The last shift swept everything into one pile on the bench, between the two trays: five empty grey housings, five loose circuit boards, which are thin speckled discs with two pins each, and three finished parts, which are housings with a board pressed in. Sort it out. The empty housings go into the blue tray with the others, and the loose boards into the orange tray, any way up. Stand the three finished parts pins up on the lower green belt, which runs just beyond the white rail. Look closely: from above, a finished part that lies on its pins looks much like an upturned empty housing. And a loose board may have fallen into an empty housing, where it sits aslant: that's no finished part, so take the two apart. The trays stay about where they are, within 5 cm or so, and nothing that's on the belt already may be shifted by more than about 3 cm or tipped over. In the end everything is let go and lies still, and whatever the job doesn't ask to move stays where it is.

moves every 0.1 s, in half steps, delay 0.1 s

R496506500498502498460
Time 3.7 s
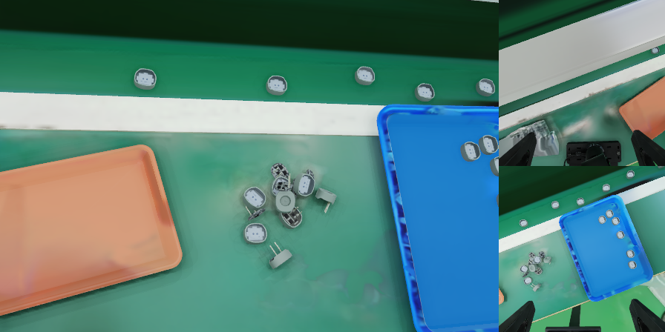C564 R602604295511589544596502473094 L427604322513588545596500473094

R494514502496502494460
R474536504492500493470
R452552503488496493491
R422572505484490493495
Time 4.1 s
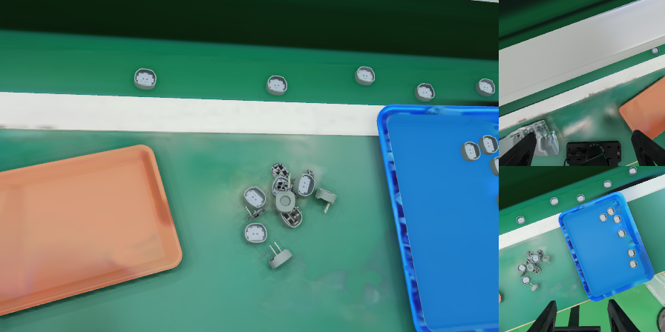C564 R598610296511591540597499476047 L427604322513588545596500473094

R404582506484486493500
R388596509480482495500
R384600509480482497500
R382602511480480499500
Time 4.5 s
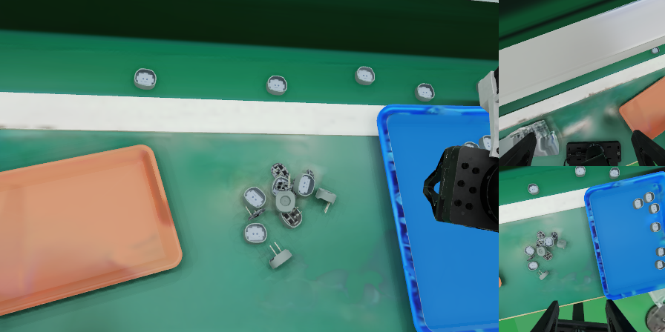C564 R578625296506595529600496493047 L427604322513588545596500473094

R381608513478478501500
R383612513476476503500
R382612511476474503500
R398608508478474505500
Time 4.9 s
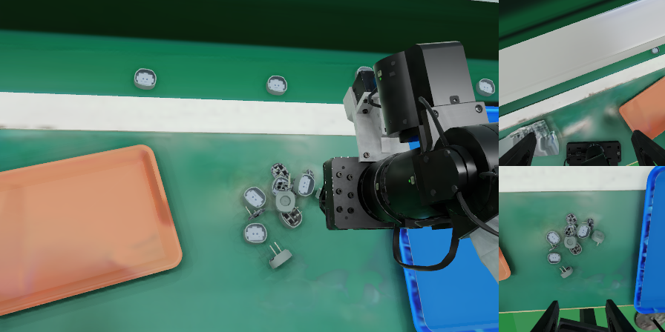C564 R559643297502599515599496511047 L427604322513588545596500473094

R414604503478474505500
R450592497480480505500
R473582492482482503500
R495560484484488501500
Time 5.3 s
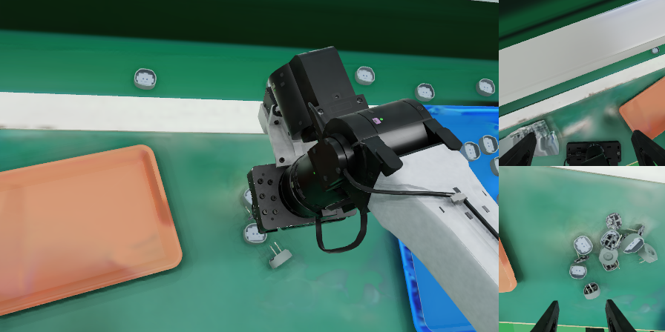C564 R549659298500600505598499522047 L427604322513588545596500473094

R503542478484492497500
R503522482488494499500
R501514482490496499500
R503510482492496499500
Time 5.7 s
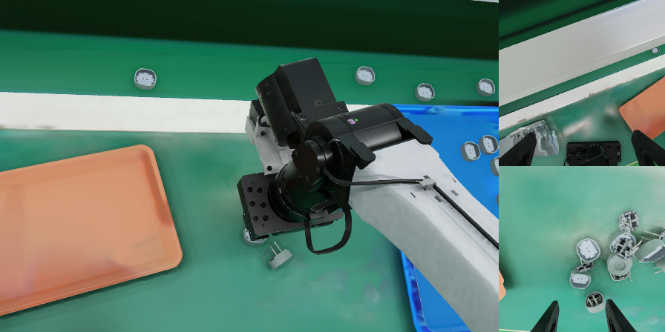C564 R549663298500600502597500525047 L427604322513588545596500473094

R503508482492496499500
R503508482492496499500
R503508484492498499500
R503506484492498499500
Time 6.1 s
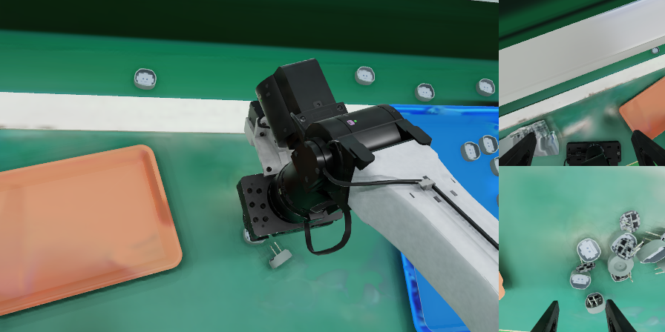C564 R549663297500600502597500525047 L427604322513588545596500473094

R503506486492498499500
R503504488494498498500
R501502492
R502500496
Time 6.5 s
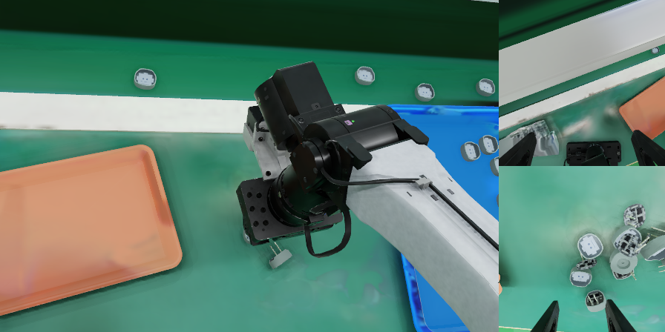C564 R549664296500600499597500526047 L427604322513588545596500473094

hold
hold
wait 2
R498514502502502500491
R496528502504502502491
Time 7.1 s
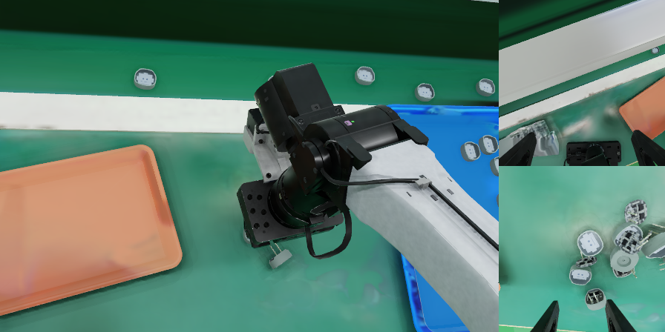C564 R549664295501600498596500526043 L427604322513588545596500473094

R496540502504502502495
R495538508
R493530514508502501500
R491524517508502503500
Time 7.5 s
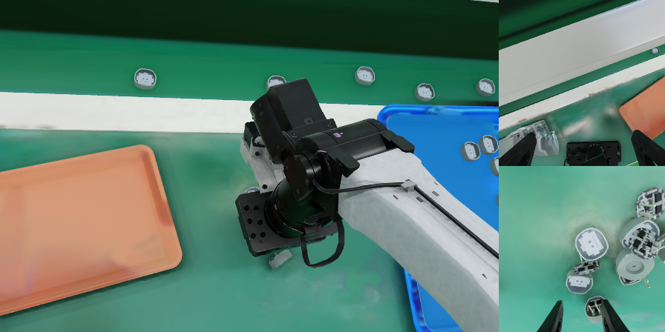C564 R550670294501600497596500526039 L427604322513588545596500473094

R491514515508502501500
R493514512506502502500
R493514512506502502500
R495518508
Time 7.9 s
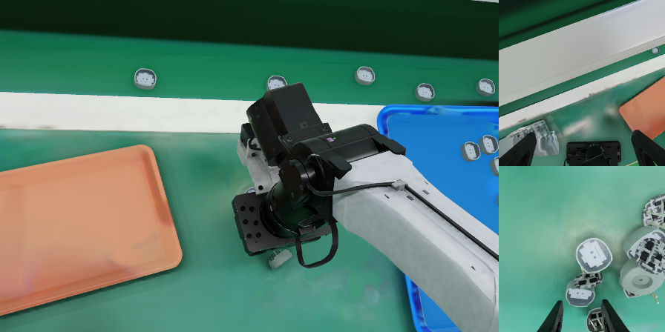C564 R549673295501600498596500526039 L427604322513588545596500473094

R495520508
R495514508
R495508510
R495502508
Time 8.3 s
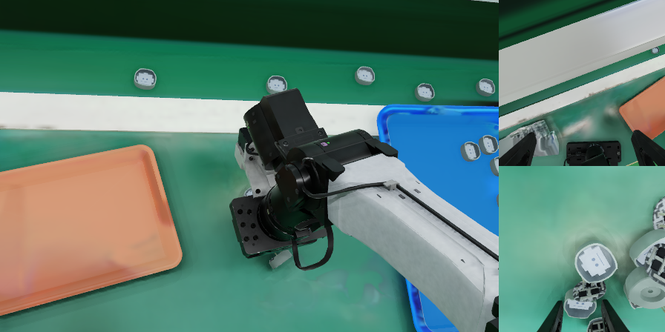C564 R549675295501600498596500526039 L427604322513588545596500473094

R495502508
R496502506
R496502506
R496500504
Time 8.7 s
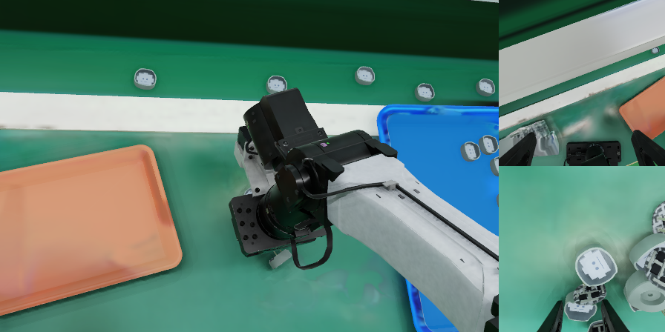C564 R549676295500600499597500526039 L427604322513588545596500473094

R498500504
hold
hold
hold
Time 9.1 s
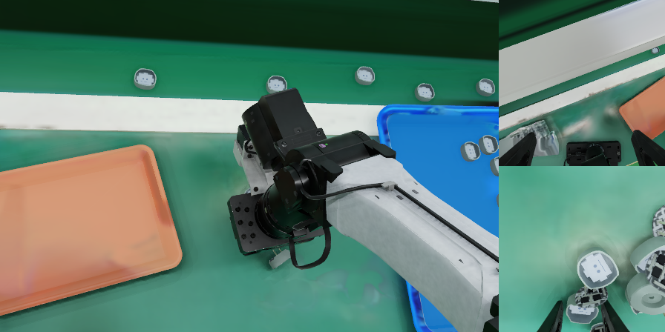C564 R549676296500600500597500526039 L427604322513588545596500473094

hold
R502500498500500500482
R500500498500500500482
R500500500500500500490
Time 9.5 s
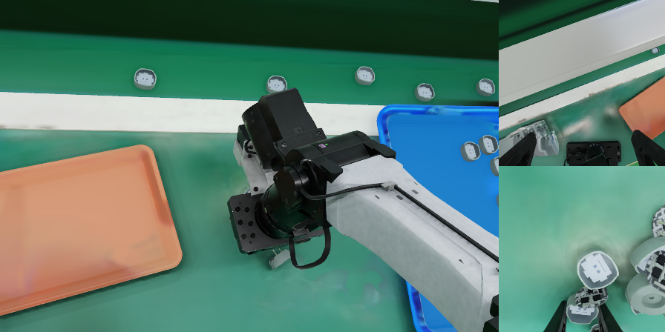C564 R549676296500600500597500525029 L427604322513588545596500473094

R500500500500500500493
R500498500500500500493
R500498500500500500493
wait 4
R500486500
R498474502
R500444502
R498414506
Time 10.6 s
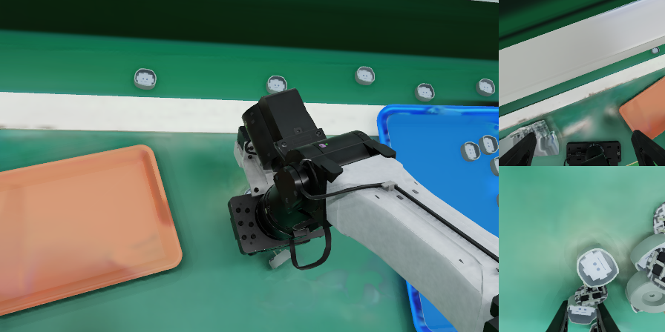C564 R549675295501600498597500525028 L427604322513588545596500473094

R519408509502496502490
R542416501500492502504
R592450496498486500500
R628474500498480498490
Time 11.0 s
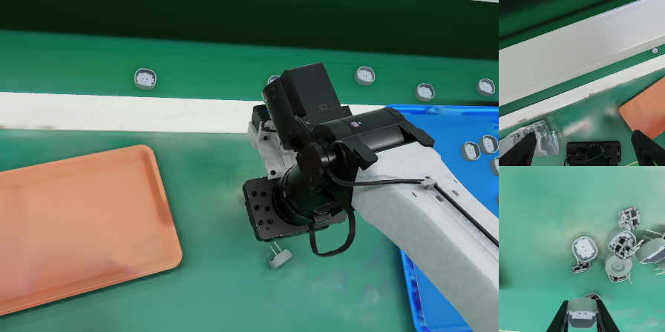C564 R554663297500600500597500526027 L427604322513588545596500473094

R653488504500478500490
R661498504500478500504
R660502502498480500500
R659502506500482500490
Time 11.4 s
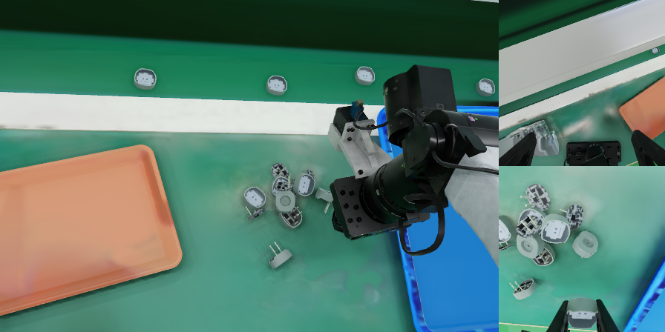C564 R581663298500600499597500525027 L427604322513588545596500473094

R643504513500484500490
R634502524504486498504
R606510529508490498500
R584522533510492495490
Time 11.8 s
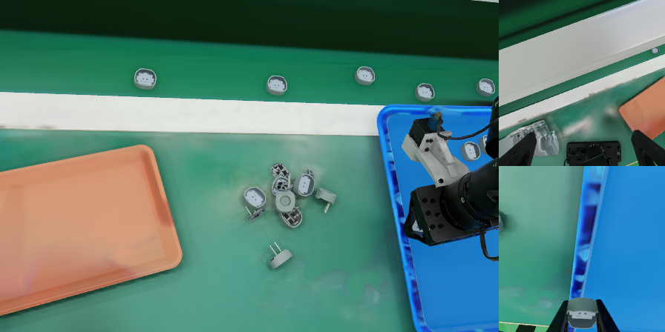C564 R602664298500600498597501523027 L427604322513588545596500473094

R550540527508494496490
R527550522506494498504
R511544509502496498500
R500538492496496502490
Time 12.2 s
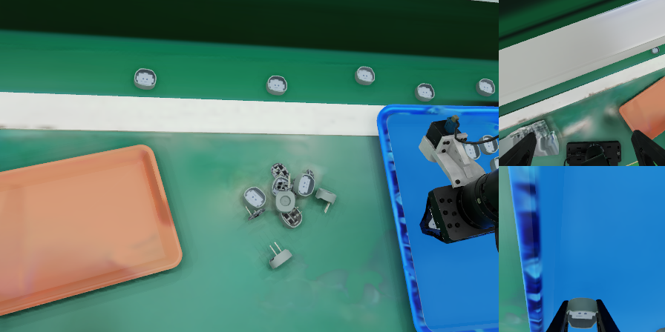C564 R609670300500600500597500524027 L427604322513588545596500473094

R500522492
R502512496500498500504
R504506500
R502506500500498500490
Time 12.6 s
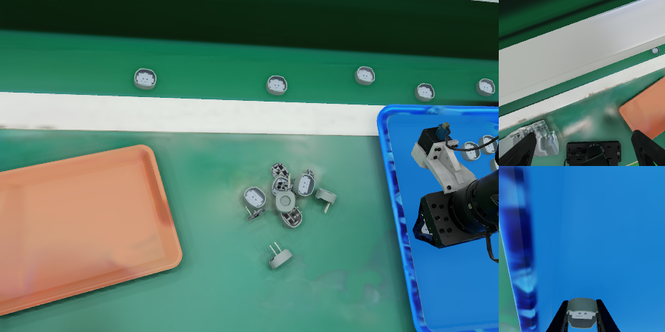C564 R608673299500600499597501525027 L427604322513588545596500473094

R504502500
R504502500500498500504
hold
R502502500500498500514
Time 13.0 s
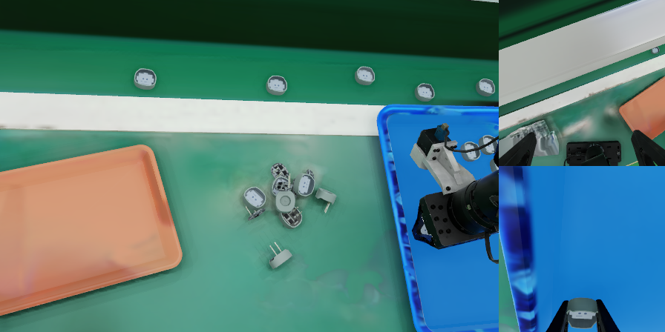C564 R608674299500600499597500526027 L427604322513588545596500473094

R502502500500500500514
R502502500500500500510
hold
hold
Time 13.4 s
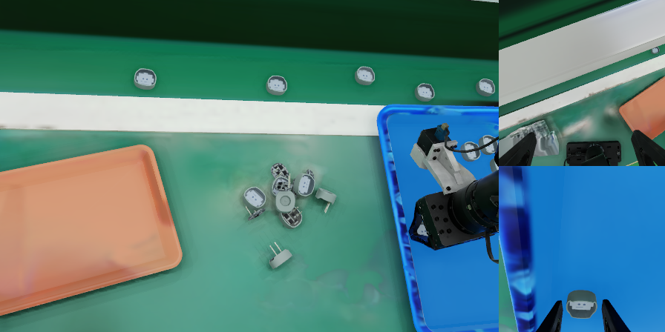C564 R609674299500600499597500526040 L427604322513588545596500473094

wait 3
R500490500
R500478502
R502454496498498500500
R501430490496494498500
R485424487494492492500
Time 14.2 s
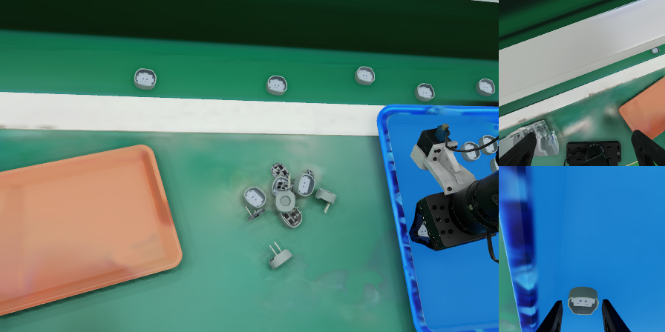C564 R609672299499600497596502527040 L427604322513588545596500473094

R465426480489490491500
R423446485485492487500
R389462495481494485500
R364474503481492485500
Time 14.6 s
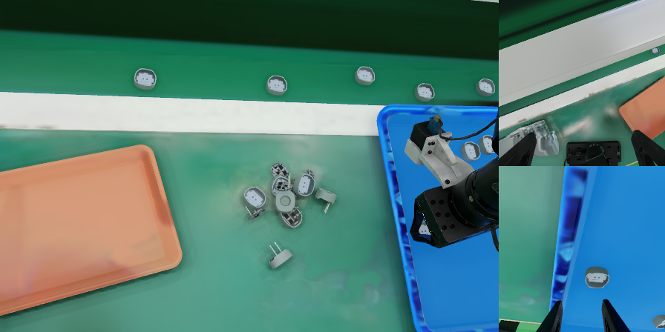C564 R599665298504599490594499535040 L427604322513588545596500473094

R354478507479490485500
R352482511479490487500
R353488513477488487500
R364492508477490487500
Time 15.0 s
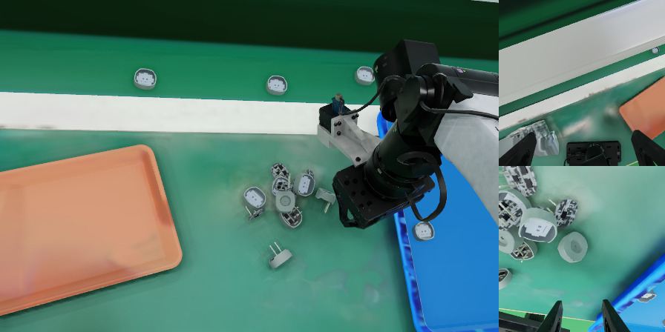C564 R573664302511598482588499548040 L427604322513588545596500473094

R374490506479490487500
R398490506481492489500
R414490507486492493500
R444496507488494495500
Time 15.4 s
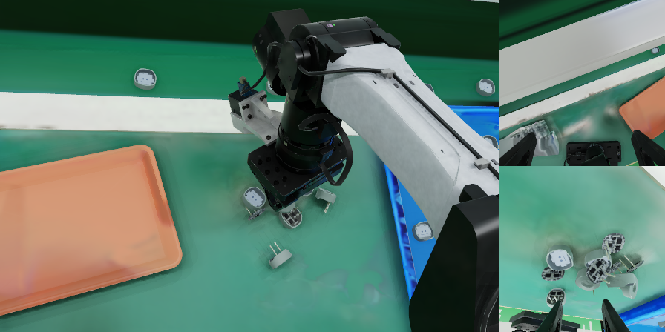C564 R553665306518595476582499557040 L427604322513588545596500473094

R462500508492496497500
R480506501492498497500
R490508497494500498500
R494502492
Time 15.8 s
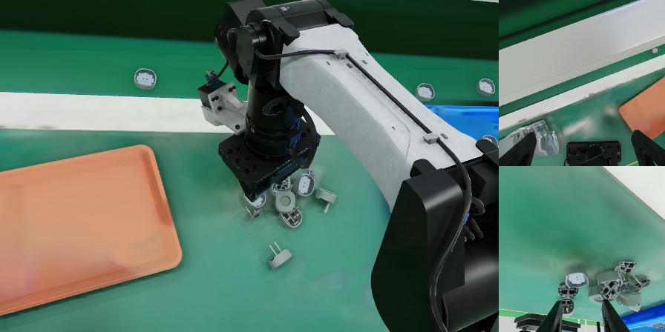C564 R549668308520594474580499560040 L427604322513588545596500473094

R494496492
R494494494
R494494494
R494494494
R494494494
R494494494
R496494494
R498496496
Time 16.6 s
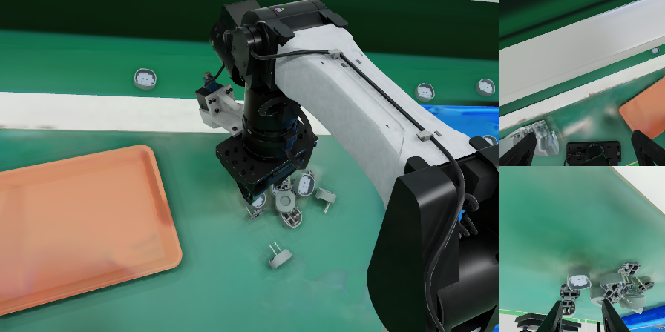C564 R549668308520594473580500560040 L427604322513588545596500473094

hold
hold
hold
hold
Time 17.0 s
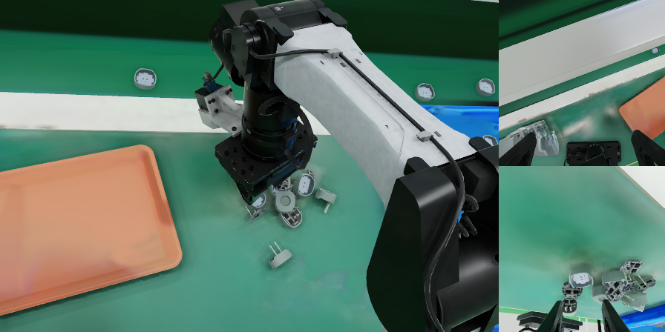C564 R549667307520594473581500559040 L427604322513588545596500473094

hold
R500514500500500500493
R500524500500500500493
R500530500500502500495
R502530500
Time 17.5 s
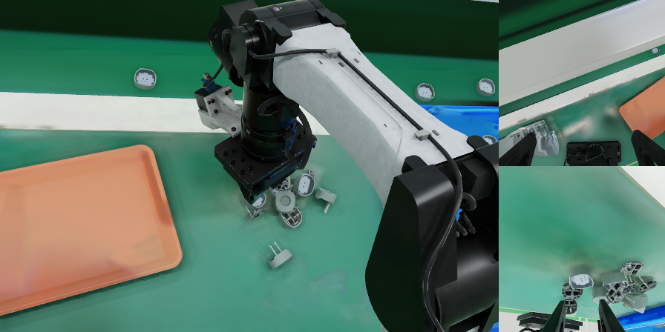C564 R549668307520594472581500559034 L427604322513588545596500473094

R502528498
R502528500
R502528500
R502530500
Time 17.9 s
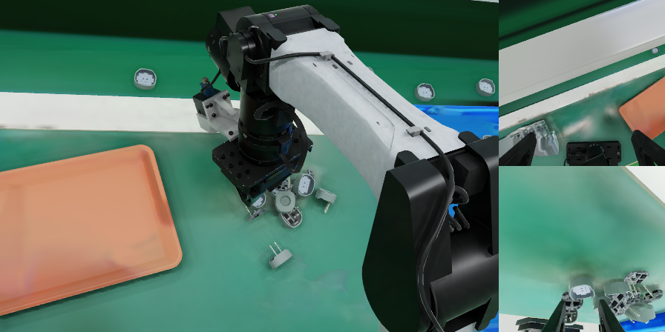C564 R549671307520594472581500559034 L427604322513588545596500473094

R502530498
R502524500
R502518500
R502514500
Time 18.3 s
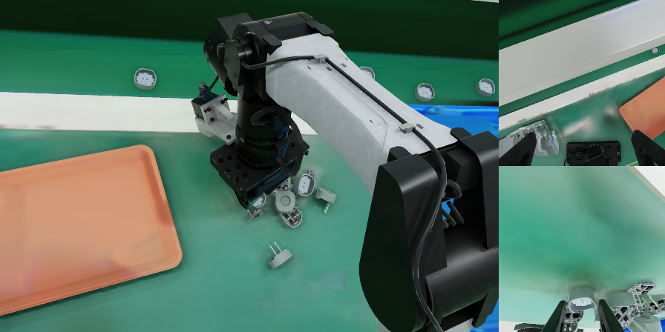C564 R548674307520594472581500559034 L427604322513588545596500473094

R502510498
R504510498
R504510496
R504508498
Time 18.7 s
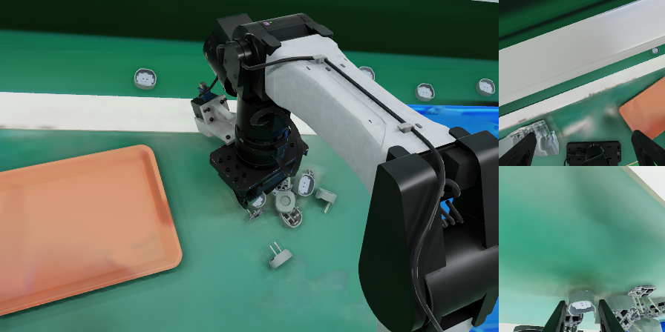C564 R549674307520594472581500559034 L427604322513588545596500473094

R502504500
hold
hold
hold
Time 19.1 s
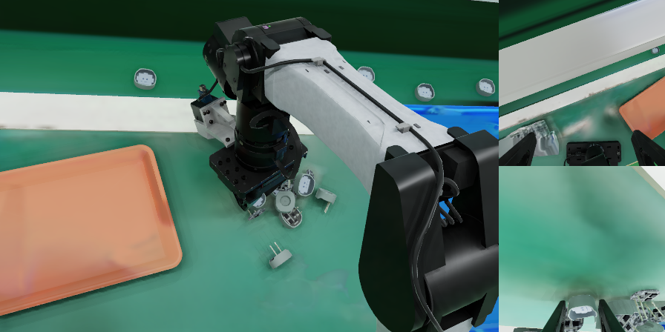C564 R549675307520594472581500559034 L427604322513588545596500473094

hold
R500500500500500498484
R500500500500500498484
R502500500500500498491
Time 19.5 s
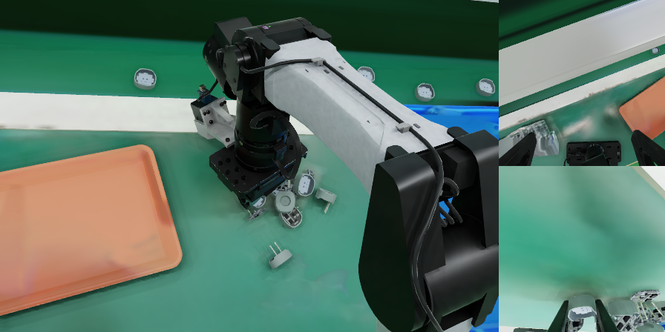C564 R549675307520594472581500558025 L427604322513588545596500473094

R502500500500500500493
R502500500500500500493
R502500500500500500493
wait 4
R498488500
R498476502
R500446496502500500490
R500416492504500504490
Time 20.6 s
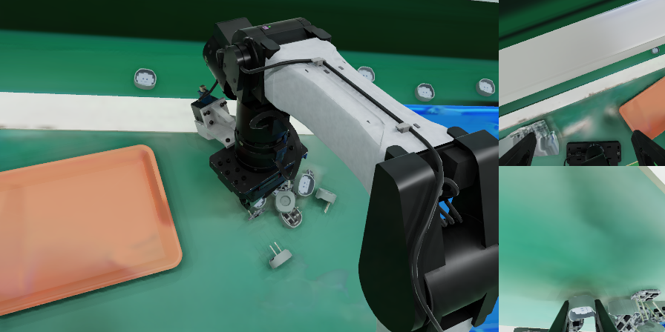C564 R549675307521594471581500558025 L427604322513588545596500473094

R518406493512496507490
R538404498519494511490
R581432511523488515490
R620464523523484517490
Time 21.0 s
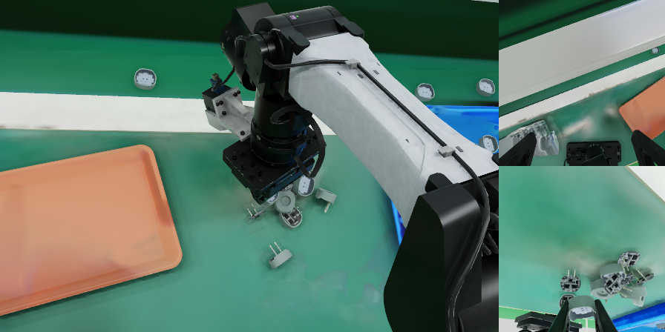C564 R553663306516596478581500559025 L427604322513588545596500473094

R648490527523482517504
R656494534525480516490
R654492534527480514493
R654488534529482514493
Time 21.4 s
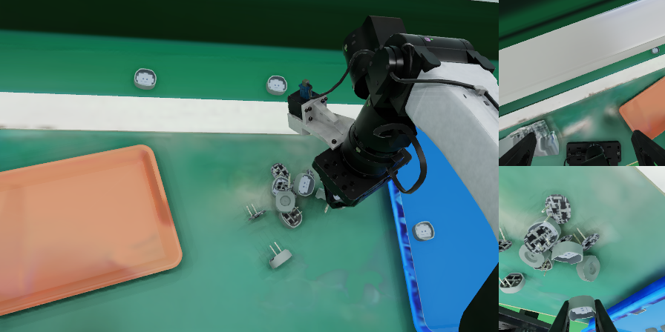C564 R580664307508598484581503558025 L427604322513588545596500473094

R640488531527484512493
R624490532527488510490
R591500540527490508490
R567512552528492506490
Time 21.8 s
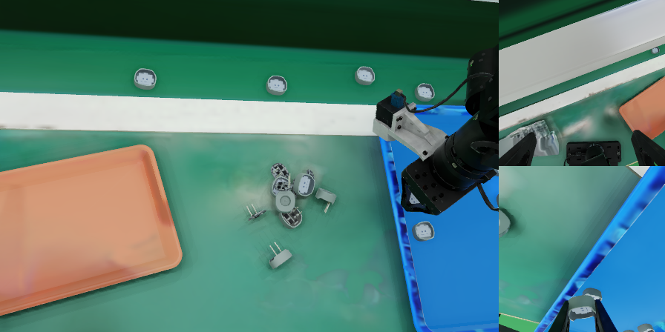C564 R603665307504600492582502557025 L427604322513588545596500473094

R535532554522494505490
R517546551518496505490
R502542532510496503490
R495534510504496506504
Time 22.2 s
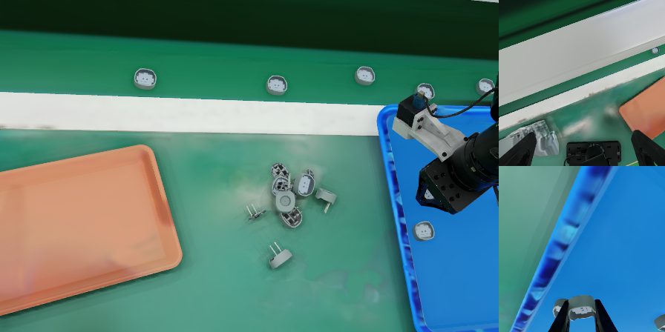C564 R608671311502600497582500557025 L427604322513588545596500473094

R494518506
R497506508504496504490
R497502512504496502490
R497500512
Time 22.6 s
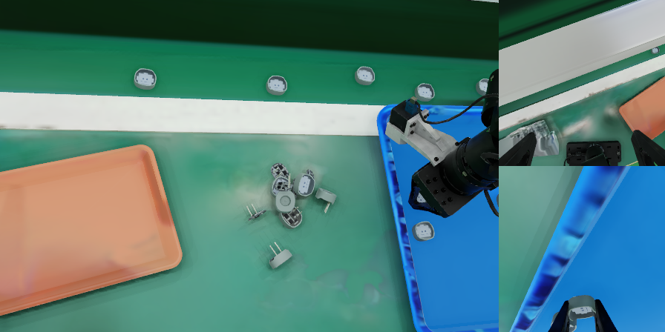C564 R607673311501600497582501558025 L427604322513588545596500473094

R497502510
R499500510
R499500510
R499500508504498502504
R499498508
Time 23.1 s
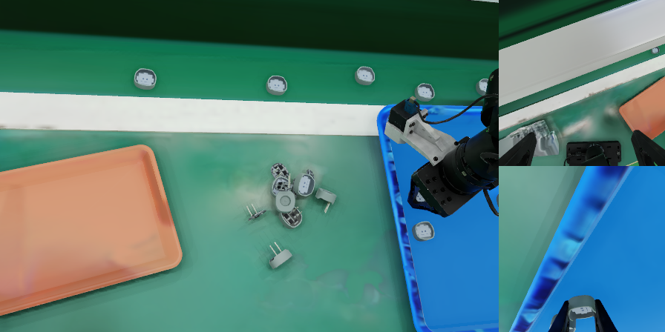C564 R607673311501600497581501558025 L427604322513588545596500473094

R500498506502500500490
hold
hold
R500498502500500500504
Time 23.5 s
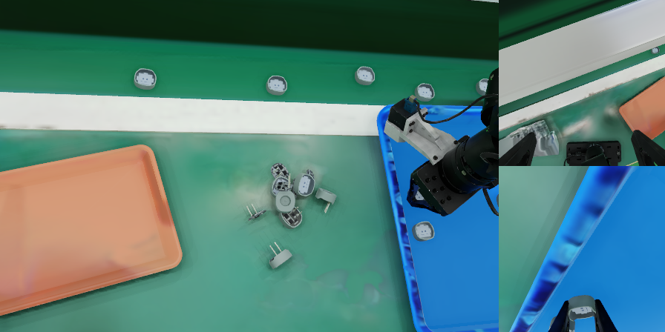C564 R607673312500600498581501559025 L427604322513588545596500473094

R500498502500500500514
R500498502500500500512
R500498502500500500508
hold
